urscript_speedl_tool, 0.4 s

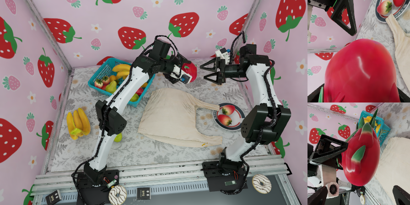R 216 593 540, -90 34 28, 39 91 16, 91. L 131 614 574, 79 54 28, -40 81 -42, 82. Camera 900, -2 84 54, 100 2 0

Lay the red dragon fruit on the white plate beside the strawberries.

speedl(in_tool([-0.003, 0.002, 0.113, 0.06, -0.40, 0.06]), a=5) # right
rq_move(0) # right
speedl(in_tool([0.000, 0.000, 0.000, 0.00, 0.00, 0.00]), a=5) # left
rq_move(43) # left
